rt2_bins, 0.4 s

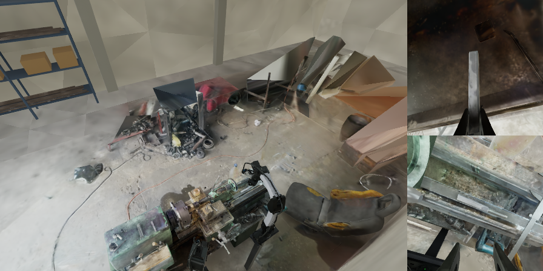R 320 -385 381, 29 3 -96, 39 -92 9, 38. L 157 220 65, 37 3 -93, -34 -92 -17, 11. Camera -287 427 1765, 63 -38 -68, -51 -86 0

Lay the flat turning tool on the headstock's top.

0 136 121 113 122 139 151 153 126 132 153 128 131 131 255
